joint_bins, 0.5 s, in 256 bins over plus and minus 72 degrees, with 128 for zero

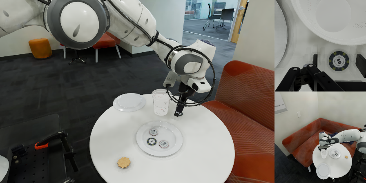R joints 4 73 -4 -55 15 118 42, 723 58 24, -17 17 -97, 76 65 -1, 71. Camera 279 -407 509, 38 77 -51, 88 -46 -5

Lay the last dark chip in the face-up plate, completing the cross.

128 129 128 129 128 128 128 204
